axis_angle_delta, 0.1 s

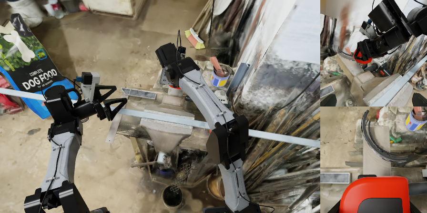R 510 -66 191, 53 -12 -84, -28 -96 -5, 66. L 380 147 298, 45 -89 -9, -81 -45 38, 92. Camera -24 28 906, 50 -2 -87, -7 -100 -1

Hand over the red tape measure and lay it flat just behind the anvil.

right position: 0.2 -0.5 -1.5; rotation: -0.92 0.26 -0.30 3.7; gripper: 6.0
left position: 0.1 0.0 -0.2; rotation: -0.07 0.96 0.27 0.3; gripper: 9.2
